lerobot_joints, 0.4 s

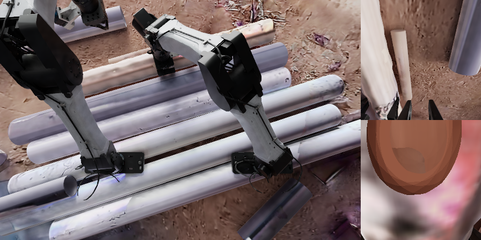R joints 42 145 115 -48 5 116, 399 97 54, 21 8 -98, -94 -26 -22, 94. L joints 5 130 122 -77 3 -102, 464 281 186, 10 -4 -99, 95 29 8, 23. Camera 44 19 707, 17 1 -99, 0 -100 -1
{"right_j1.pos": 42.1, "right_j2.pos": 145.0, "right_j3.pos": 115.3, "right_j4.pos": -48.5, "right_j5.pos": 4.7, "right_j6.pos": 115.8, "right_grip.pos": 99, "left_j1.pos": 4.8, "left_j2.pos": 130.3, "left_j3.pos": 122.2, "left_j4.pos": -76.6, "left_j5.pos": 3.3, "left_j6.pos": -102.2, "left_grip.pos": 24}

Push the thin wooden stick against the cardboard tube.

{"right_j1.pos": 42.0, "right_j2.pos": 141.6, "right_j3.pos": 114.7, "right_j4.pos": -53.8, "right_j5.pos": 5.2, "right_j6.pos": 115.7, "right_grip.pos": 100, "left_j1.pos": 0.1, "left_j2.pos": 136.3, "left_j3.pos": 118.0, "left_j4.pos": -66.2, "left_j5.pos": 2.9, "left_j6.pos": -107.3, "left_grip.pos": 12}
